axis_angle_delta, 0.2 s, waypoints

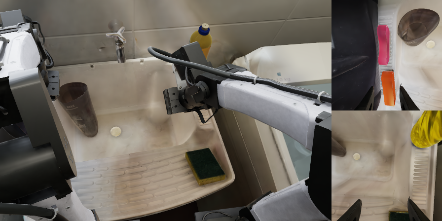R 337 -57 328, 42 6 -90, 15 -99 0, 64. L 366 314 343, 19 21 -96, 8 -98 -20, 35. Camera -18 92 902, 49 -16 -86, -13 -99 11

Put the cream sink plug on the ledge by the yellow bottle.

right position: 0.5 1.6 -3.0; rotation: -0.58 0.69 -0.44 1.1; gripper: 6.4
left position: -2.2 -2.0 2.2; rotation: -0.51 -0.82 -0.26 5.2; gripper: 3.6
